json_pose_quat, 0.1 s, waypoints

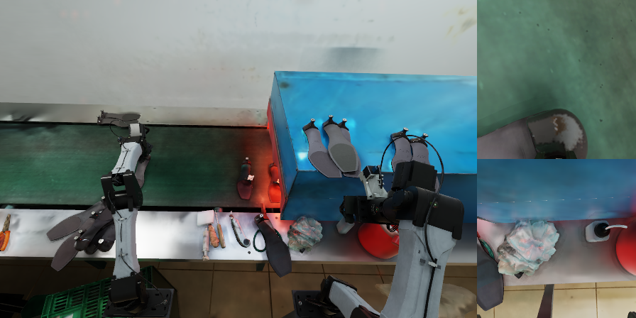R 187 -356 314, 47 -1 -88, -3 -100 0, 92. L 621 476 59, 48 33 -81, 84 -43 32, 14. Camera -109 2 856, 67 -1 -75, 0 -100 2
{"right": {"position": [0.187, -0.356, 0.314], "rotation": [0.002, 0.970, -0.016, 0.241], "gripper": 0.092}, "left": {"position": [0.621, 0.476, 0.059], "rotation": [0.002, -0.787, -0.535, -0.307], "gripper": 0.014}}

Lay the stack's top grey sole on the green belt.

{"left": {"position": [0.622, 0.481, 0.025], "rotation": [0.032, -0.784, -0.539, -0.306], "gripper": 0.000}}
